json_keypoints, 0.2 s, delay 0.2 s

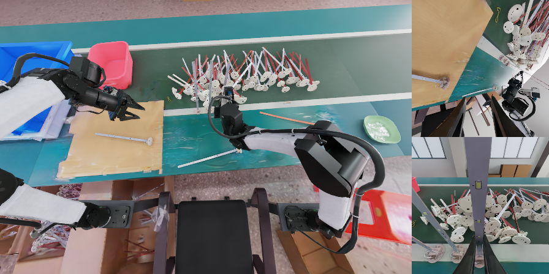R 490 -68 102, 97 10 -22, 10 -99 0, 10. L 385 277 147, 15 -58 -80, 57 -61 55, 38. Camera 95 1 610, 37 1 -93, 1 -100 -1
{"right": {"points": [373.4, -80.0, 128.5, 488.2, -53.0, 101.8, 491.3, -82.6, 101.6]}, "left": {"points": [366.7, 346.1, 243.0, 401.5, 259.2, 162.5, 368.4, 294.9, 130.6]}}

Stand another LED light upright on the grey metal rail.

{"right": {"points": [380.8, -82.8, 127.8, 496.4, -61.3, 101.8, 498.3, -81.2, 101.5]}, "left": {"points": [353.9, 379.1, 219.1, 388.0, 314.0, 119.8, 339.2, 341.5, 102.3]}}
